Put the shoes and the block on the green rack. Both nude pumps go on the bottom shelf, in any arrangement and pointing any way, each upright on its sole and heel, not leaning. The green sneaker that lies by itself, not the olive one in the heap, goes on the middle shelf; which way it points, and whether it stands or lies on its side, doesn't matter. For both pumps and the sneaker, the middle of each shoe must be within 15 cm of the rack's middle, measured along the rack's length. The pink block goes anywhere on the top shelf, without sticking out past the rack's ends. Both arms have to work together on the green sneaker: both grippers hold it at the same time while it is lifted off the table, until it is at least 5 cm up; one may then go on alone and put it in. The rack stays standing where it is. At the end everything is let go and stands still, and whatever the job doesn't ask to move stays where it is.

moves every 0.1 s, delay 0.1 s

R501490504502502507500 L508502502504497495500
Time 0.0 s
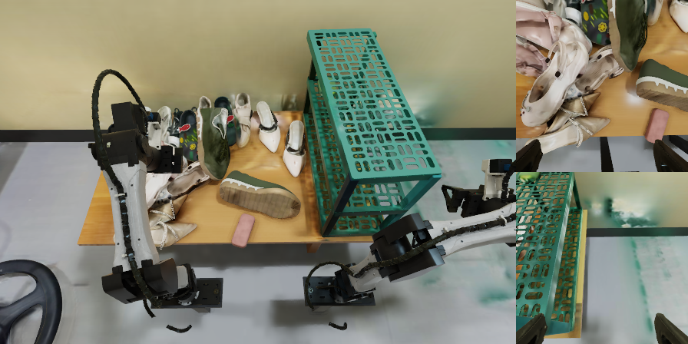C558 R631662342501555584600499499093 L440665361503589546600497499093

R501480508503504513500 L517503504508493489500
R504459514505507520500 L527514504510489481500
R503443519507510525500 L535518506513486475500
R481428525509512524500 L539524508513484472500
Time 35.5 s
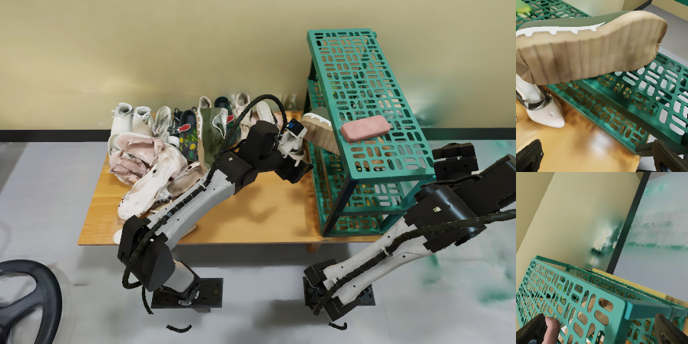C558 R605625336550545574537567435093 L533673370574551544559484421092

L500513539524474485500
L500513540524473486500
L498510540523473486500
L497506541524472485500
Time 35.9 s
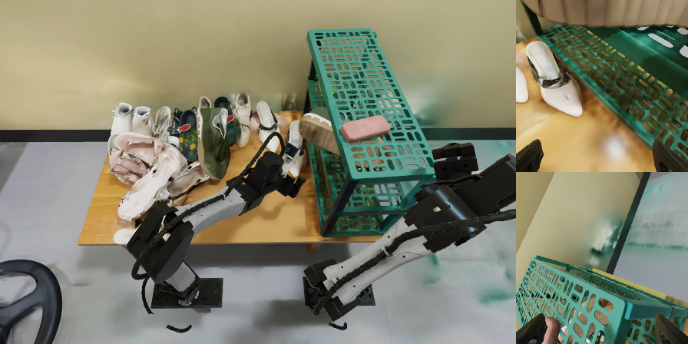C558 R605625336550545574537567435093 L531700375560552561574492433092

L498507540524472484500
L498510539523472485500
L501507539522473484500
L504501540523474484500
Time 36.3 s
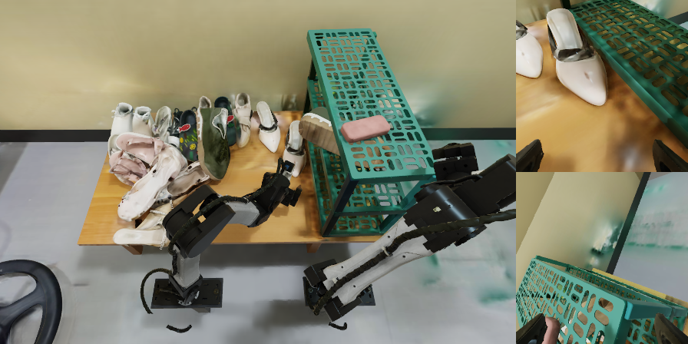C558 R605625336550545574537567435093 L530726381543550575587501450092

L507490542521478484500
L512480545520482484500
L513467542518488485500
L510474533513493491500
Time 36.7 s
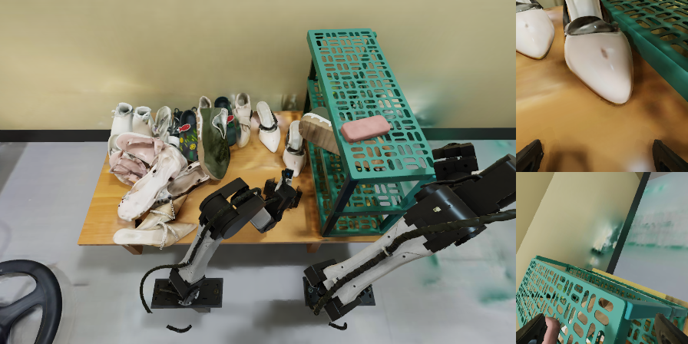C558 R605625336550545574537567435093 L531740389530543585593504465092

L504473523510496493500
L501473518509496494500
L498473515508496495500
L499473514508497495500
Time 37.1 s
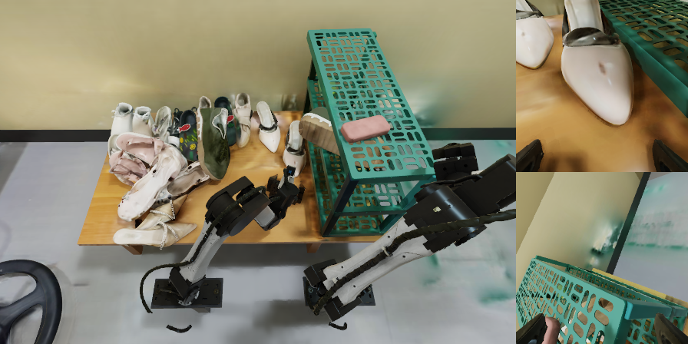C558 R605625336550545574537567435093 L534740392530540587594503467092

L499473514508497495500
L499473514508497495500
L500473513508497495500
L502474511508497494500
L504477507507499494500
L504482504505499495500
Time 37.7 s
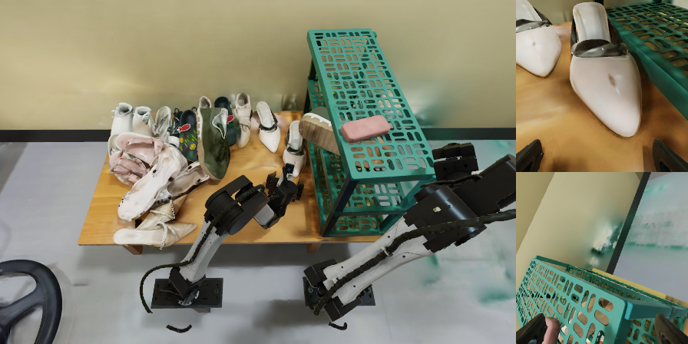C558 R605625336550545574537567435093 L533737395528536589595503469092

L503487502503500497500
L502491501
L502493501
L502494500
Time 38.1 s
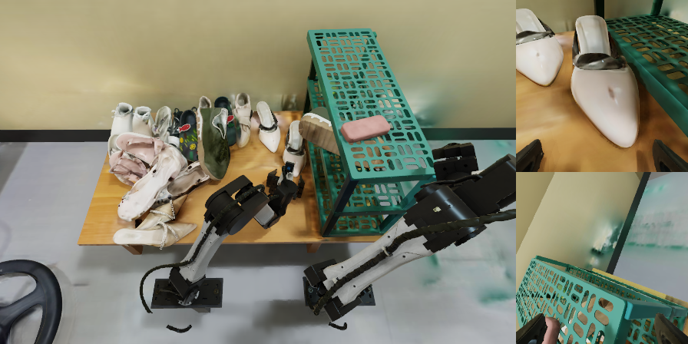C558 R605625336550545574537567435093 L533735396528533590595502470092

L502494500
L501495500
L501498500
hold
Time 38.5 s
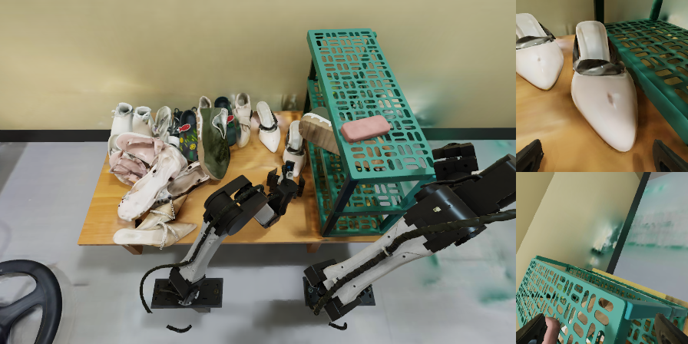C558 R605625336550545574537567435093 L533733396528532590595501470092

L500503499
L500503499
L500503499
L500503499
L500503499
L500503499
L500502499
L500502499
L500506507499498501500
L500509514498496501500
L501512523498494501500
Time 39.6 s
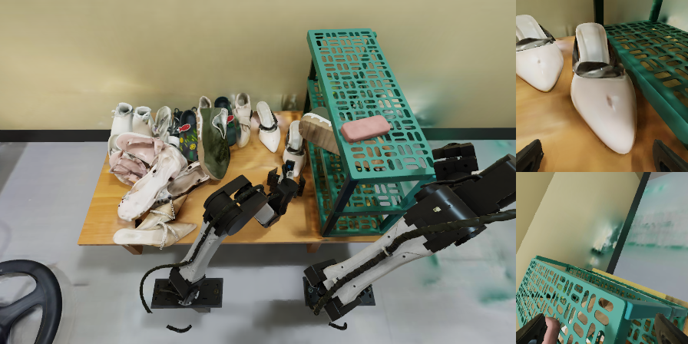C558 R605625336550545574537567435093 L534732397529531591595500470092

L498522527497493503500
L495532527495492504500
L495536526495492505500
L497533525495492504500
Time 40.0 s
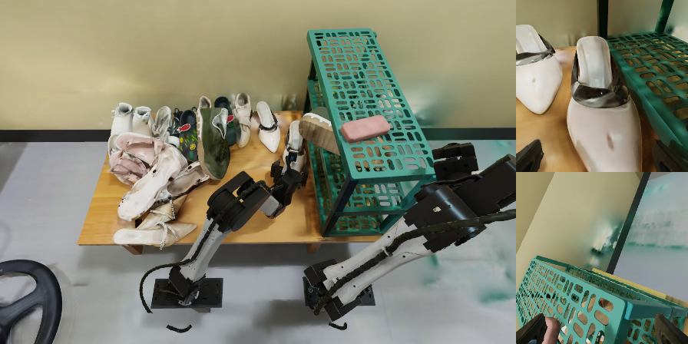C558 R605625336550545574537567435093 L537731406525529592597500474092

L498531526496492503500
L498530525496492503500
L498531526495492503500
L497531522495493503500
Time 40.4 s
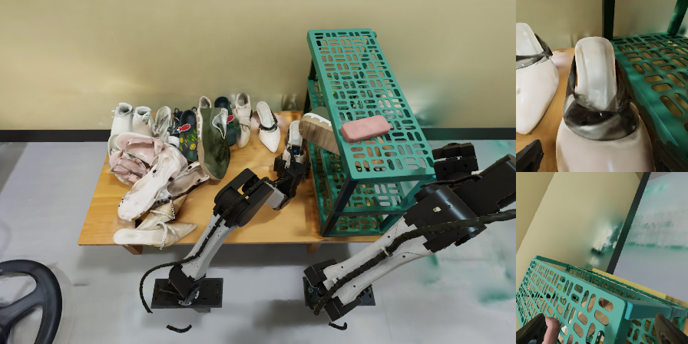C558 R605625336550545574537567435093 L540734416521529594598499478092

L497530519496494503500
L493530510495495503500
L490531505495496504500
L488532501494496504500
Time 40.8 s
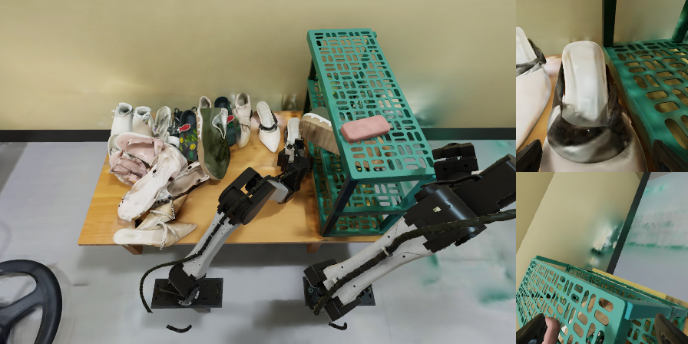C558 R605625336550545574537567435093 L543734421519527594598498481092

L488532500494496504500
L488532500494496504500
L488532500495497504500
L488531500495497505500
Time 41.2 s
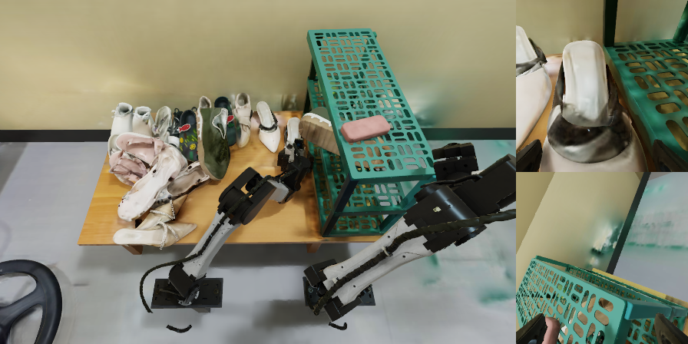C558 R605625336550545574537567435093 L543734422518527594598498482092

L489530498495498505500
L489530498494498505500
L489530498494498505500
L489531498494498505500
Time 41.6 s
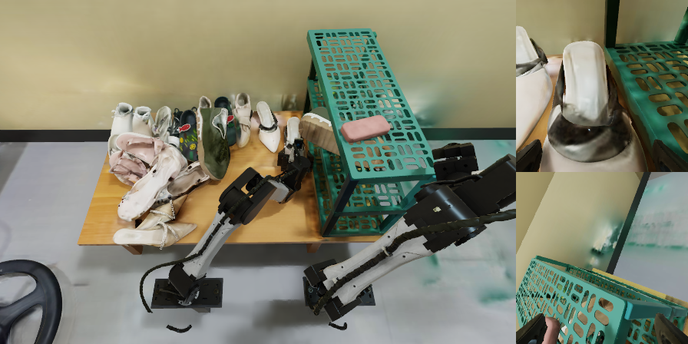C558 R605625336550545574537567435093 L543734422518527595598497483092

L489530497494499506500
L489530497494499506500
L490530497494499506500
L490530497494499506500
L490530497494499506500
L490530497494499506500
L500500500500500500500
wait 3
L499491488
L498480475500501500500
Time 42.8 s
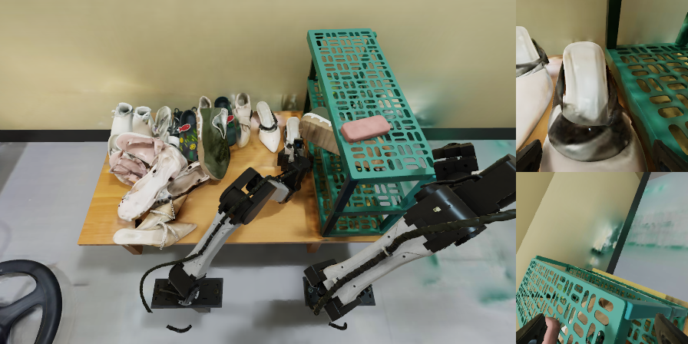C558 R605625336550545574537567435093 L543734422517526595599496483092

L495480463499501501500
L496469460500501500500
L500468468502500499500
L501475476502500499500
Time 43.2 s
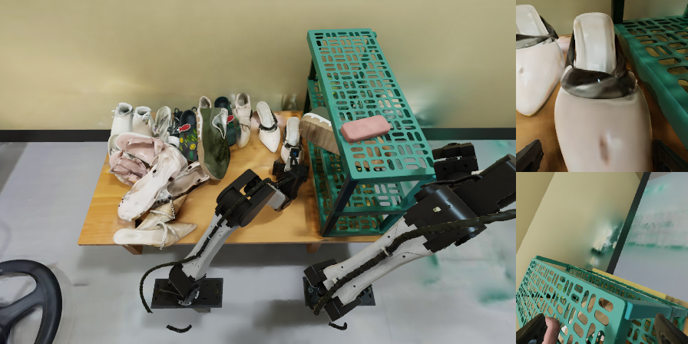C558 R605625336550545574537567435093 L537739412515534593599503483092

L503478486503500498500
L505477491503500497500
L508472495504501495500
L508472495504501496500
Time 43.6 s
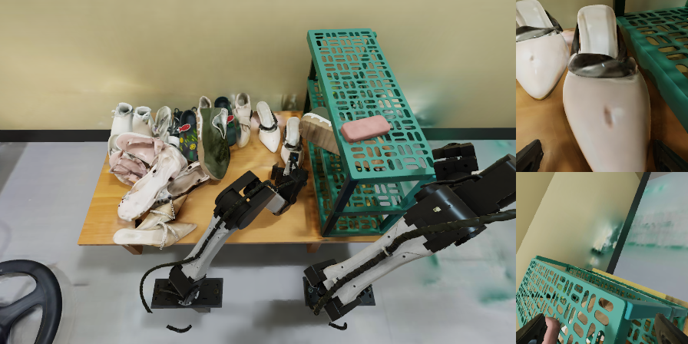C558 R605625336550545574537567435093 L536740409513536592599504484092

L508472495504501496500
L508472495504501496500
L509473497504501496500
L507478499504501496500
L503488500503500497500
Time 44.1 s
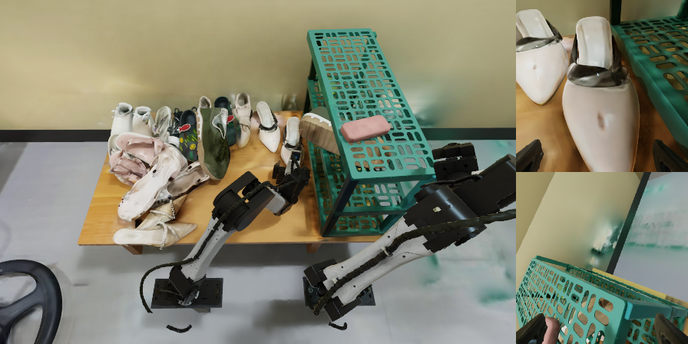C558 R605625336550545574537567435093 L537735407515534593599503483092

L500497501
hold
hold
hold
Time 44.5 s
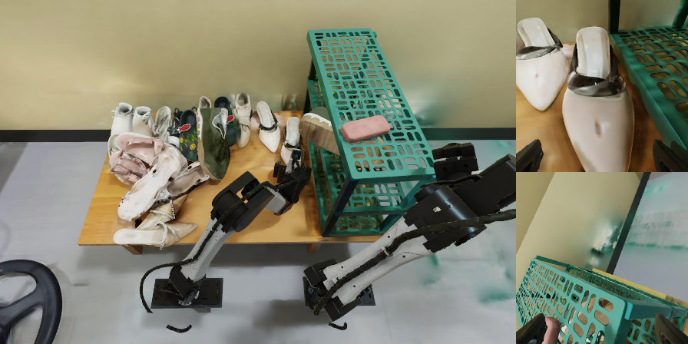C558 R605625336550545574537567435093 L538732407515532593599502483092

hold
L500503500
L500503500
L500504500
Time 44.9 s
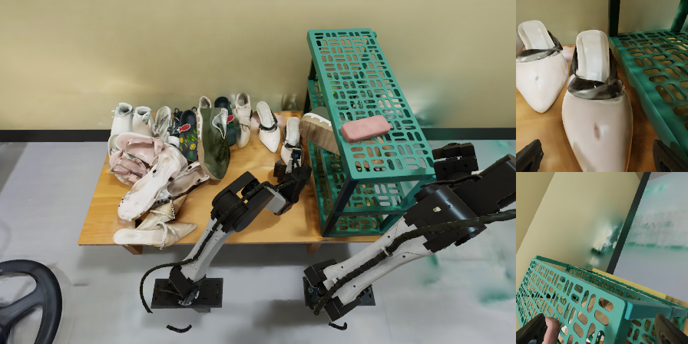C558 R605625336550545574537567435093 L538732408516531594599501483092

L500504500
L501511510499502502500
L503519519499504503500
L504524526498505502500
L502526531498504501500
L501518526499503500500
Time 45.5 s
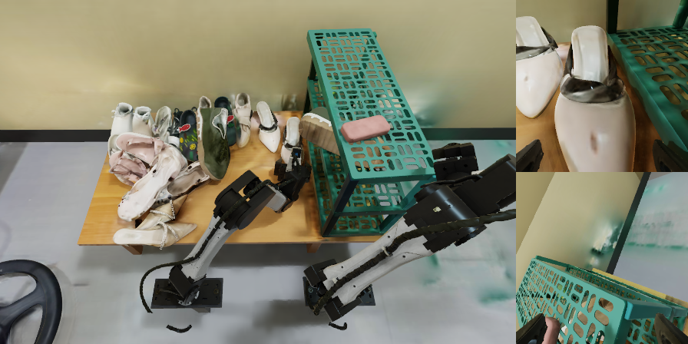C558 R605625336550545574537567435093 L538736412517532593598501482092

L504510520
L506505511
L504505507
L502507505
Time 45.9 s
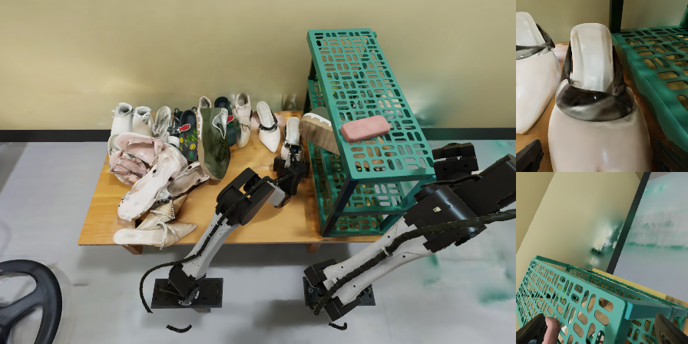C558 R605625336550545574537567435093 L539737417518531593598499482092

L501508504
L501508504
L501508504
L500508503
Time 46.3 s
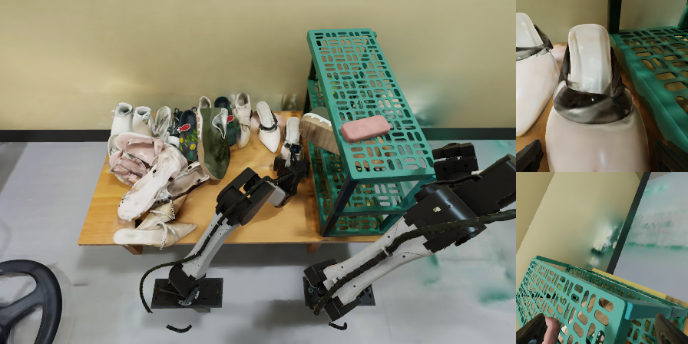C558 R605625336550545574537567435093 L539737418518531593598500481092

L500506502
L500503501
hold
hold
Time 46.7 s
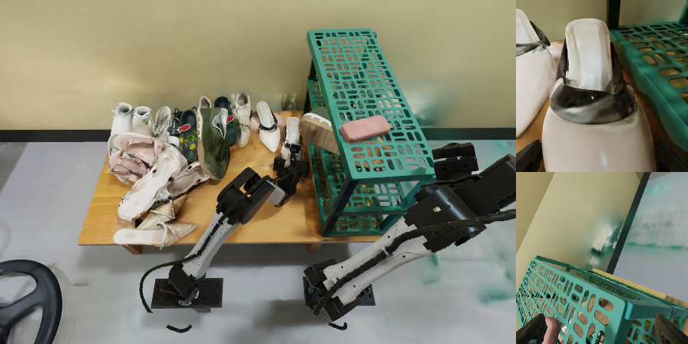C558 R605625336550545574537567435093 L539739418519532593598501480092

hold
hold
hold
hold
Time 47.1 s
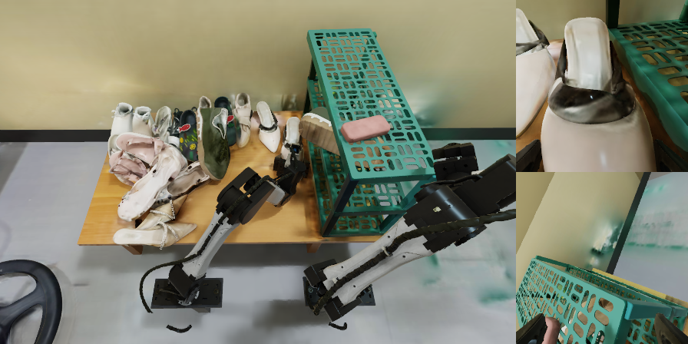C558 R605625336550545574537567435093 L539739418519533593598501479092

hold
L500499500501499500460
L500500500501499500460
L500499500501499499460
L500499500501499499460
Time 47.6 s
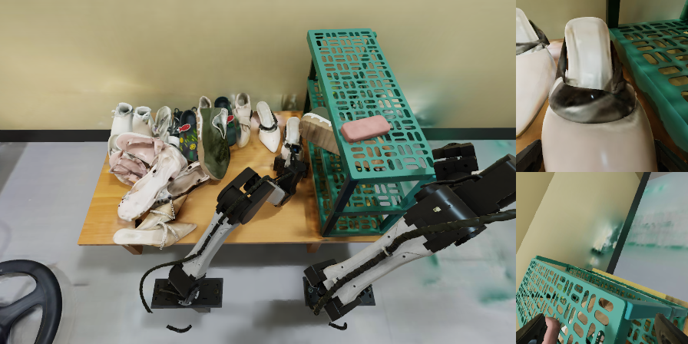C558 R605625336550545574537567435093 L539739418519533593598501479090

L500499500501499500460
L500500500
hold
L499481496
L499461492503499499490
L501442481509501497490
L502424472515504494490
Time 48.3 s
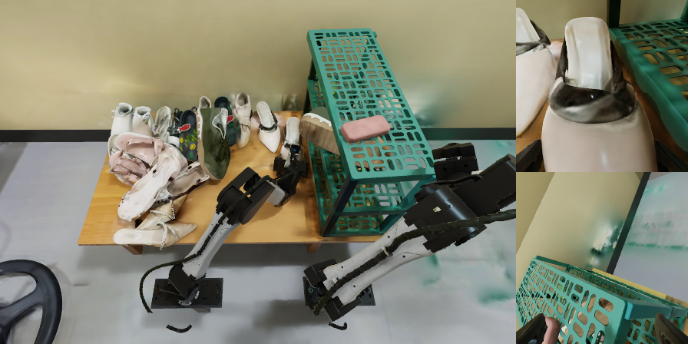C558 R605625336550545574537567435093 L538739417518533593598502480090

L501428473517512493490
L499434481519519491490
L498447491516518491490
L496459498512515493490
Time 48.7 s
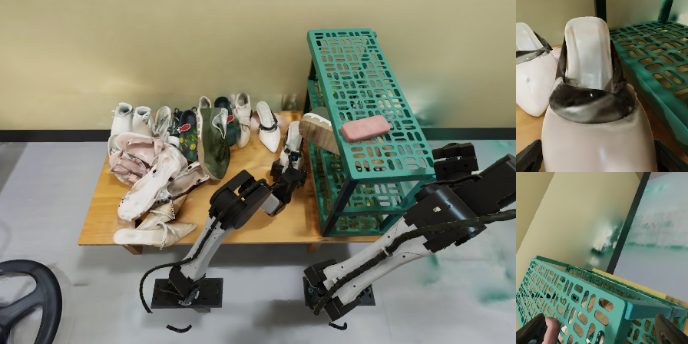C558 R605625336550545574537567435093 L536735407527531591595506470090

L501457502511510492490
L508453501511508491490
L511450501511506490490
L510450502511504490490
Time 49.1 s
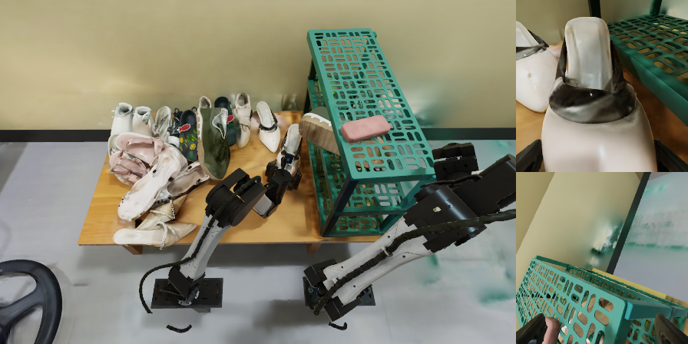C558 R605625336550545574537567435093 L533736407534531589592508463090

L508452502510503491490
L507452502510503491490
L506455502510502491490
L505463503508502492490
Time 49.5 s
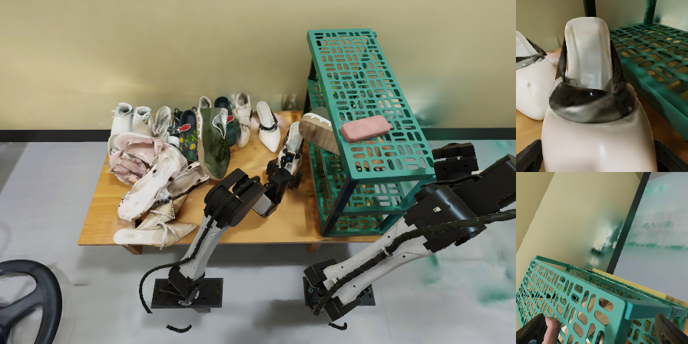C558 R605625336550545574537567435093 L534732407536527589592506461090

L503477502505501495490
L501493500
L499504500
L499506500
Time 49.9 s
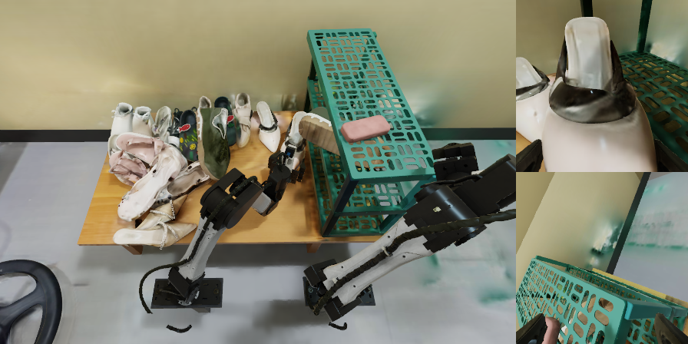C558 R605625336550545574537567435093 L536722408539518590592503460090

L499506500
L499506500
L499506500
L499506500
L499506500
L499506500
L499505500
L499504500
L499504500
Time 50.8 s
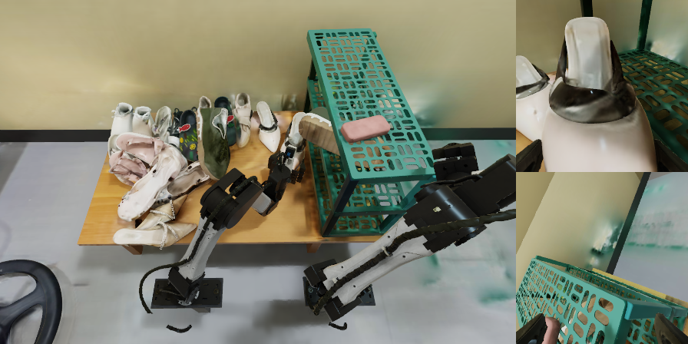C558 R605625336550545574537567435093 L536723408539519590592503460090

L499503500
L499502500
L499502500
hold
L500502500
L500502500
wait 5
L505496495501506499490
L510491490502512498490
L516490482503521498490
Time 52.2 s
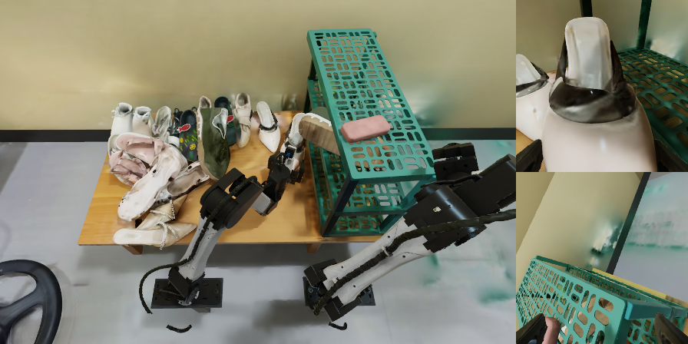C558 R605625336550545574537567435093 L535724407540521589591503458090

L522484477504527496490
L526478474505531495490
L529473471506534494490
L530472469506535493490
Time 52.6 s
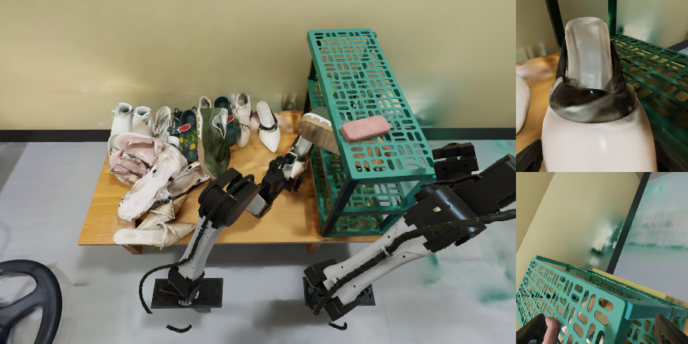C558 R605625336550545574537567435093 L539730400559525577579501439090

L530472467506536493490
L530477467505536493490
L530482467505536494490
L529485467504536495490
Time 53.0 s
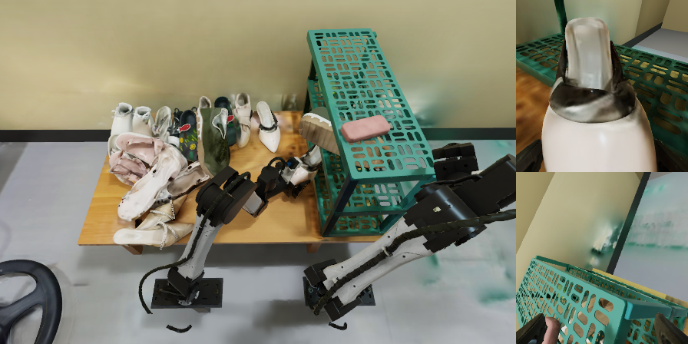C558 R605625336550545574537567435093 L544730393579524557559498419090

L528488467503536495490
L524495468502533496490
L521501469501531498490
L525509473500524500490
